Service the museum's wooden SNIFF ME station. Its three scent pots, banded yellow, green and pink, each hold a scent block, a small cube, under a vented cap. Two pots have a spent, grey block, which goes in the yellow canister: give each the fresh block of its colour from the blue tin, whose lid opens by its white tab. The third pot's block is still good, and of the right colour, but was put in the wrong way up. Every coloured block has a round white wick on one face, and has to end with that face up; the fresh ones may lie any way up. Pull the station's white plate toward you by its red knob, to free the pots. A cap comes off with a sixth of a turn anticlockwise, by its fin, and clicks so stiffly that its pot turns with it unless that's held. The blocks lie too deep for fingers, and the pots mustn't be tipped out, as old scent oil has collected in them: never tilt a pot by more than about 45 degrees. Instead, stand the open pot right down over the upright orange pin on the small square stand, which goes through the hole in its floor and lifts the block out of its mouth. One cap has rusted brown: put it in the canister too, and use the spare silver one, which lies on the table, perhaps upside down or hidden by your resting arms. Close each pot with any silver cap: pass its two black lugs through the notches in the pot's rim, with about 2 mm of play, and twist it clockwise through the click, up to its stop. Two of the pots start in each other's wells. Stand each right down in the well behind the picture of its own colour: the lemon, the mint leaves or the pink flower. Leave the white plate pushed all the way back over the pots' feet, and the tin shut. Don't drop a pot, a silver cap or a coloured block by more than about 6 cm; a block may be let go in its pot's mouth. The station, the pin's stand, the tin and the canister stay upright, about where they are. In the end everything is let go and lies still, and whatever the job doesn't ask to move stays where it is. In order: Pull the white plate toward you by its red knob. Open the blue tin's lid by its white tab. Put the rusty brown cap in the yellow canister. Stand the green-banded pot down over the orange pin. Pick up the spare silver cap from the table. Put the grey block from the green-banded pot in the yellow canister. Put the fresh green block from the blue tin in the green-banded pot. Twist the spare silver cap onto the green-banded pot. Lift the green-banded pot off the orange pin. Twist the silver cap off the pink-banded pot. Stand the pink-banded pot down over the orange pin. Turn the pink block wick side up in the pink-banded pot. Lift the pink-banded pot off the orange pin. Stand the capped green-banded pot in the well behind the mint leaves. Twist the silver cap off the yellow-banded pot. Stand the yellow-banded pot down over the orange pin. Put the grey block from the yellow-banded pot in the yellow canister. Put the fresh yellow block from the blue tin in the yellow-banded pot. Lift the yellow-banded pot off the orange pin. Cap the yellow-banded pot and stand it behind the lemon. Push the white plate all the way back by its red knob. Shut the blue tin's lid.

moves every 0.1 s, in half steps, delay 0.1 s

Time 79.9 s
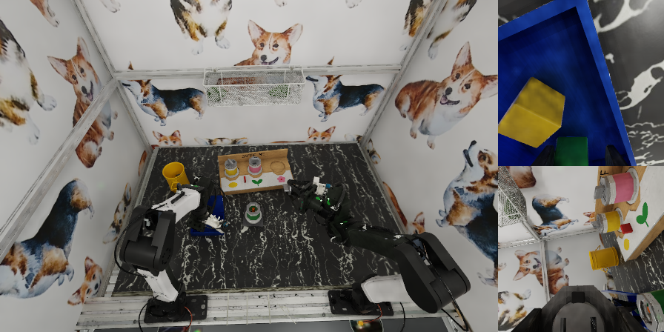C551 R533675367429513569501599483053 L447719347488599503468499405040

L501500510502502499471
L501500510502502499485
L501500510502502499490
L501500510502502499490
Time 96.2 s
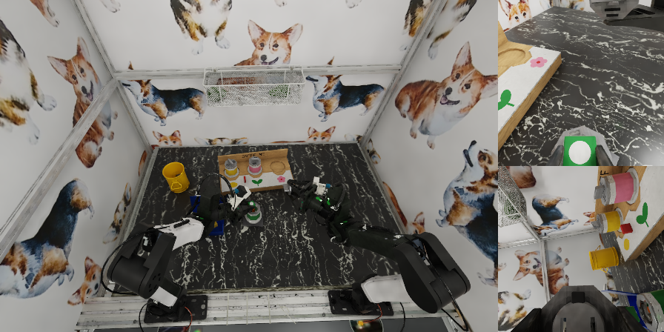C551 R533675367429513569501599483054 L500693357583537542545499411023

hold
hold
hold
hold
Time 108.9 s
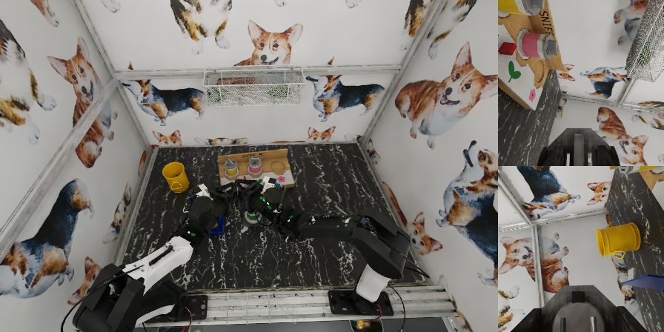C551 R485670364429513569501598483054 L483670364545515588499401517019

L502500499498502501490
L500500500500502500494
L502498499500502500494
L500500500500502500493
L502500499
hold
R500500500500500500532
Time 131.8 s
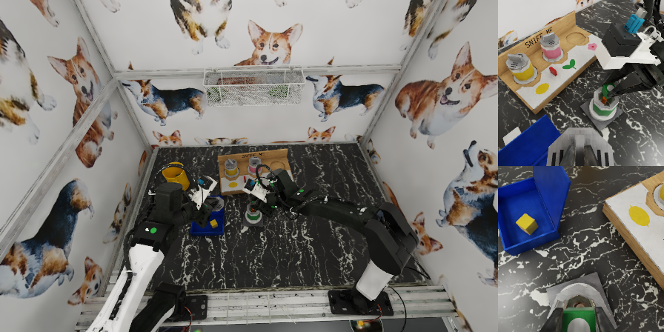C551 R500693358434569529537497593023 L470663344556552565576500435008

R497490499494500502490
R497490499495500504490
R497490499495500504490
R496488499495500504490
R496488499
R497488499
R497488499
R497488499
R497488499
R497488499
R496490499
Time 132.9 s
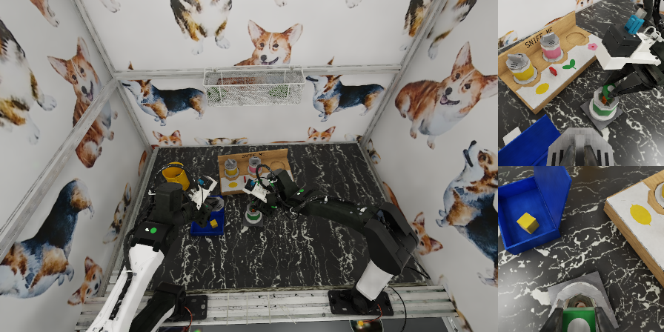C551 R500693358434570528537498593023 L470663344556552565576500435008

R496490499
R497494499
hold
hold
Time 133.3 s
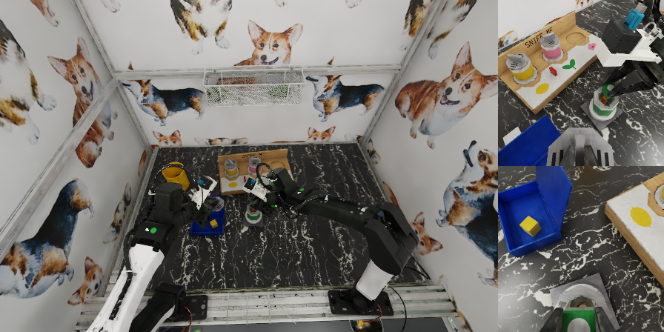C551 R499692358433569527537499593023 L470663344556552565576500435008

hold
hold
R497500503
R497504505
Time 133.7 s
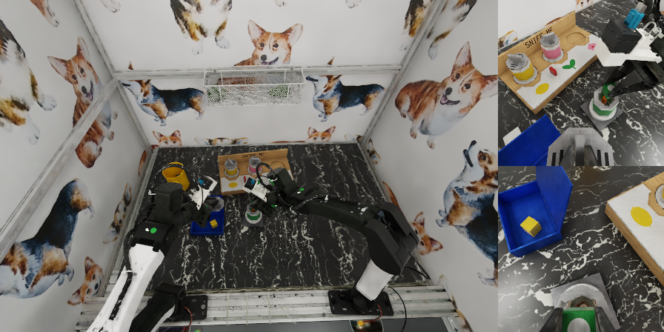C551 R499692358433569527537499593023 L470663344556552565576500435008

R496510506
R496514508
R496516508
R496514508
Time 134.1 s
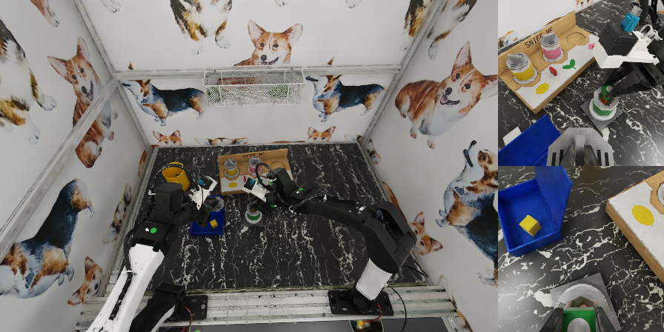C551 R499694358434570526537500593023 L470663344556552565576500435008

R496512506
R497514505
R499520503
R502528499
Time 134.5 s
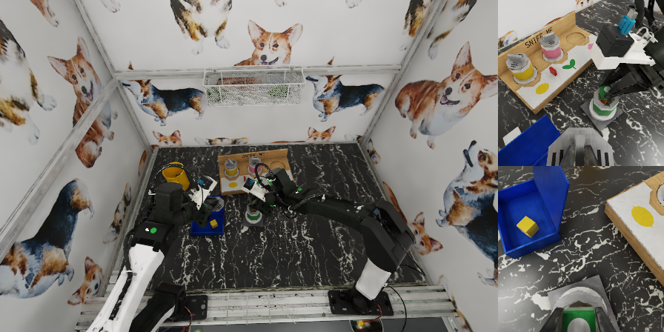C551 R498694359433569527537500593023 L470663344556552565576500435008

R505530496
R505528496
R505522496
R503518497
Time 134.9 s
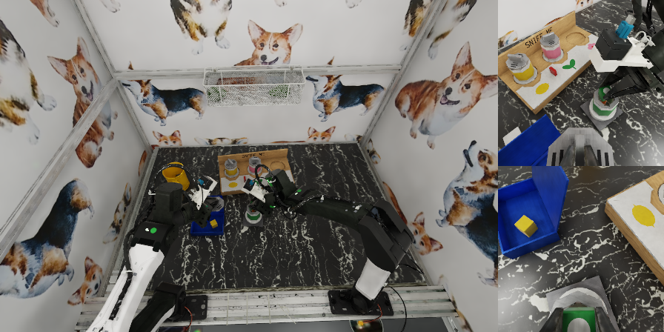C551 R498695359433569527537499593023 L470663344556552565576500435008

R505518496
R505518496
R505518496
R505518496
R505518496
R505518496
R505518496
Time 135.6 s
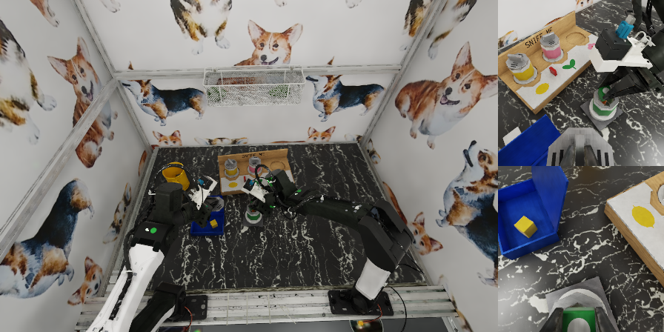C551 R498695359433569527537499593023 L470663344556552565576500435008

R503512497
R502506499
hold
hold
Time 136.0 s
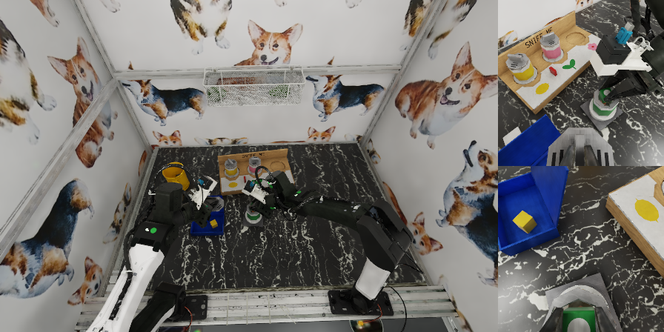C551 R499697359433569527537500593023 L470663344556552565576500435008

hold
hold
R499502498500500500524
R500500500500500500524
R500500500500500500517
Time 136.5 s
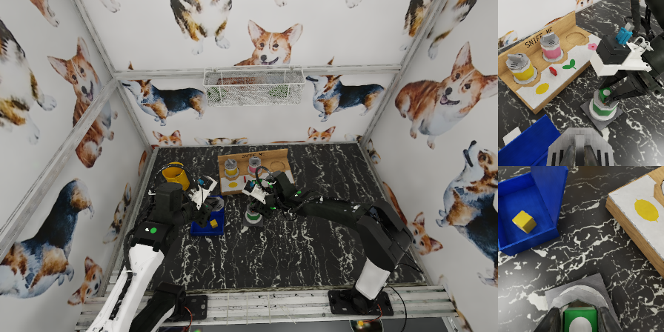C551 R499697359433569527537500593045 L470663344556552565576500435008

hold
hold
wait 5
R487470498506488513540
R472438497511478528540
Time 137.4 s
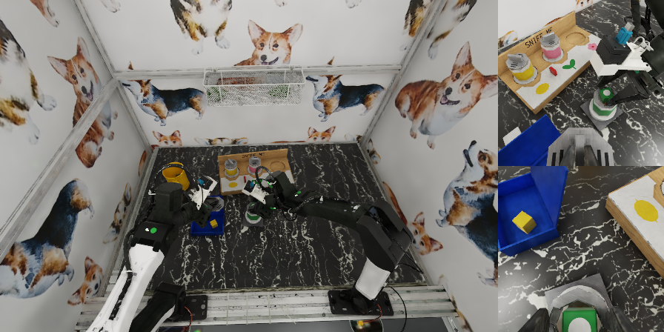C551 R499697359433569527537500593055 L470663344556552565576500435008

R477440495516468541526
R489448491519462551506
R502462487520458555500
R503458484521456558500
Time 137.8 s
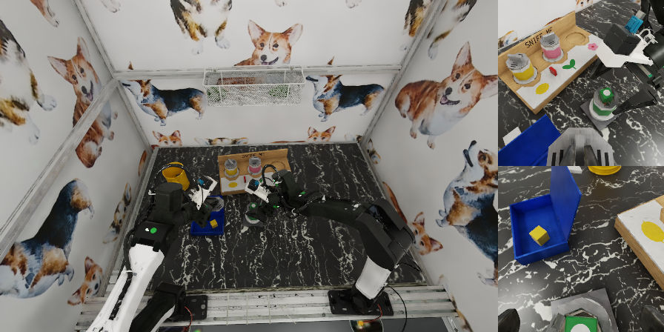C551 R499696359418554518525505597090 L470663344556552565576500435008

R496456489526456561500
R497466490526456559500
R499496492521464546500
R502512493516472535500
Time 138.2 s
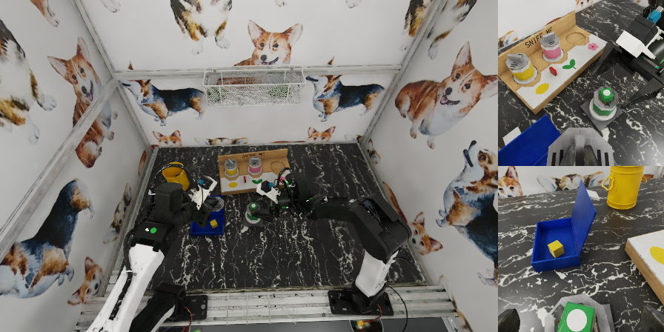C551 R500695359406533508510503599090 L470663344556552565576500435008

R496514493512480523500
R492512494509488516500
R487512494508492510500
R487520494506496506500
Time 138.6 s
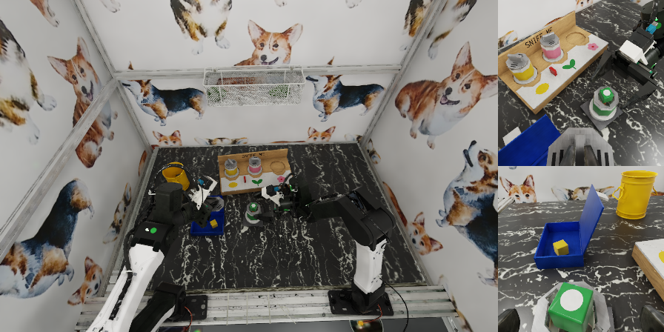C551 R501700359402522501501499600090 L470663344556552565576500435008

R487530494501496504500
R489538491498496501500
R489524491
R491510490
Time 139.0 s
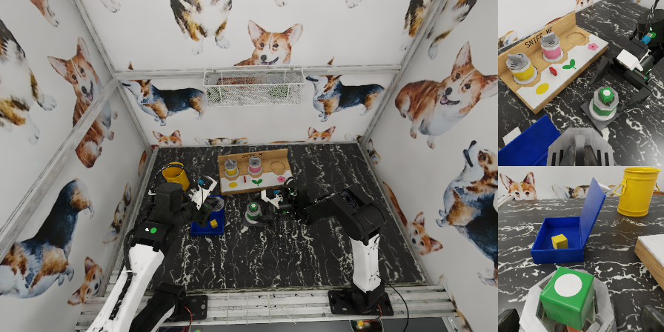C551 R501705359402521501501499600090 L470663344556552565576500435008

R491498490
R491496492
R491498490
R493500492
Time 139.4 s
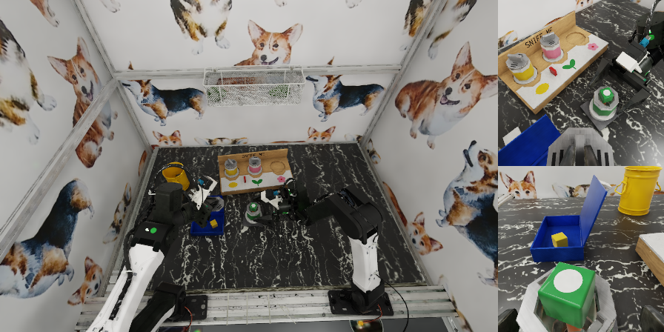C551 R500706359402521501500499600090 L470663344556552565576500435008

R492500490
R493500492
R493500492
R493500492
R493500492
R493500492
R493500492
R496500495
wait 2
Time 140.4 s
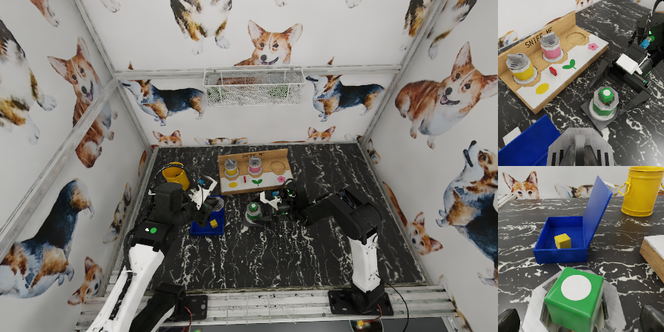C551 R499705358402521500499499600090 L470663344556552565576500435008

hold
R500500500498500501460
R500500500500500500460
R500500500500500500470
R500500500500500500489
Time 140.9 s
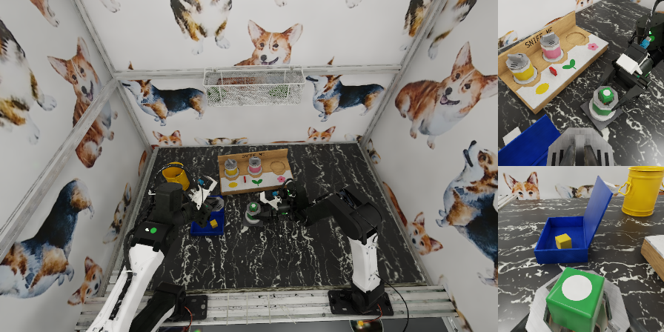C551 R499705358402521499499499600054 L470663344556552565576500435008

R500500500500502500489
R500500500500500500490
hold
hold
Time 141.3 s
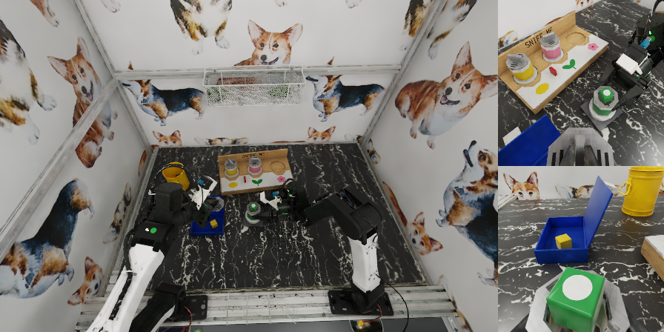C551 R499705358402521499499499600054 L470663344556552565576500435008

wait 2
R499492503499502498490
R497484503497502497490
R497476503
R497466503495500497490
R495452504
R495436504
R495418504
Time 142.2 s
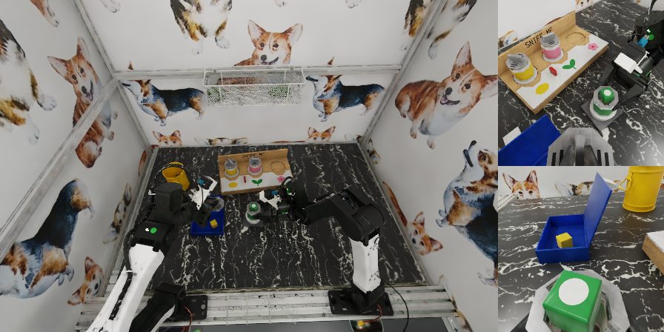C551 R500704358403524499500504600054 L470663344556552565576500435008

R493404504
R493398504506500504490
R493396504508498504490
R496396499510498505490
